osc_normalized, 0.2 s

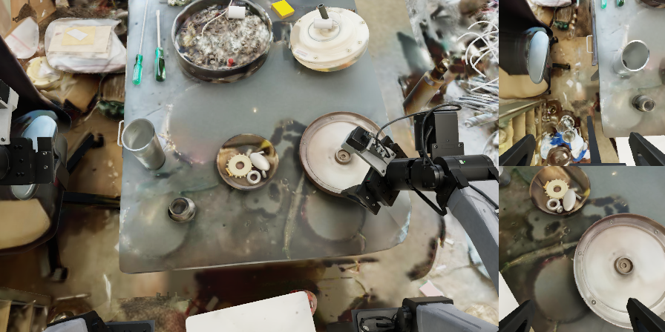R 286 -219 141, 33 50 -80, 81 -58 -3, 91. L 282 357 296, 45 0 -89, -1 -100 -1, 92. Camera 6 10 885, 39 -2 -92, -5 -100 0

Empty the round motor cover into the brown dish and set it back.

[0.000, 0.001, 0.001, 0.008, 0.007, -0.001, -1.00, 0.000, 0.000, 0.000, 0.000, 0.000, 0.000, -1.00]
